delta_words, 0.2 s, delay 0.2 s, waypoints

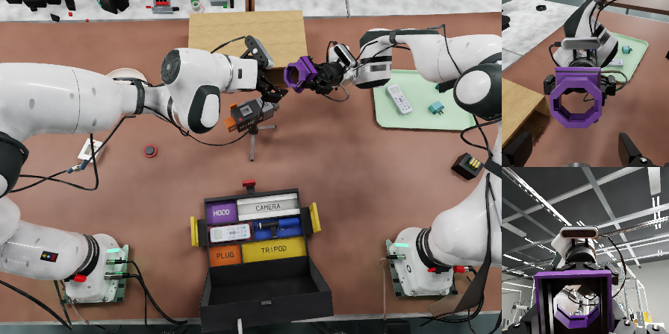R 142 754 551, -77 -50 -39, -45 0 89, 69. L 75 728 514, 69 63 36, 46 0 -89, 90. Camera 1048, 0 94 33, 100 0 0

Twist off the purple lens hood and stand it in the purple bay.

R right 1 up 1 near 1 tipright 1 close 41 L right 5 up 7 away 8 tipaway 4 tipright 7 close 1
